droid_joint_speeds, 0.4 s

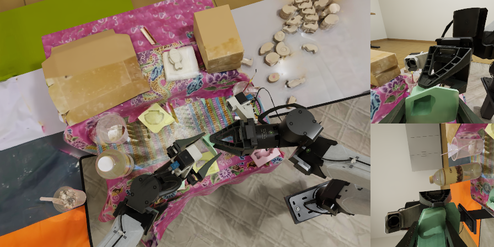R joints 31 73 25 43 -44 91, 236 -44 214, 25 96 -7, -10 -4 -99, 34. L joints -46 89 28 62 26 -1, 230 -30 204, 30 -95 1, -95 -30 1, 59. Camera 144 60 843, 24 -8 -97, -32 -95 0

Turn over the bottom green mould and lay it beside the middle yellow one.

[0.00, 0.00, 0.00, 0.02, 0.00, 0.01, 0.48, -0.01, -0.01, -0.01, 0.00, -0.01, 0.00, 0.41]
